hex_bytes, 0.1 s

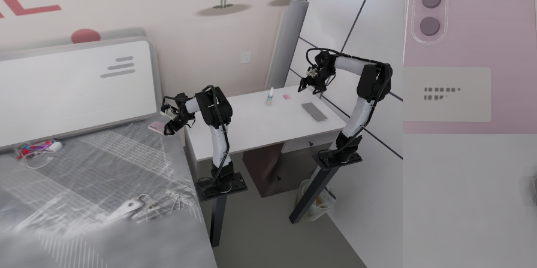R 607 727 1061, -19 94 29, 98 19 5, 91. L -171 825 846, -60 79 16, 46 17 87, 79. Camera 1061, 0 71 70, 100 0 0

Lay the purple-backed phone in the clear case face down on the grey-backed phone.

7F175C7EB83B8048620007DB8C46FB78383E8F8975
